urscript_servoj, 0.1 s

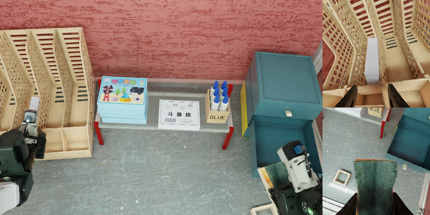R joints -7 59 79 -78 -15 -21, 222 -288 283, 53 18 -83, 32 -95 0, 47. L joints 5 93 40 30 -8 17, 448 369 127, 89 22 -39, 9 -94 -33, 48. Camera -22 -14 925, 58 -1 -82, 2 -100 2
servoj([-0.1169, 1.0273, 1.3710, -1.3613, -0.2581, -0.3729]) # right
rq_move(127) # right
servoj([0.0898, 1.6237, 0.6984, 0.5292, -0.1425, 0.3029]) # left
rq_move(124) # left

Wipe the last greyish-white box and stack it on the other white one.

servoj([-0.1199, 1.0273, 1.3710, -1.3613, -0.2597, -0.3729]) # right
rq_move(141) # right
servoj([0.1063, 1.7550, 0.7774, 0.6634, -0.0912, 0.3358]) # left
rq_move(123) # left
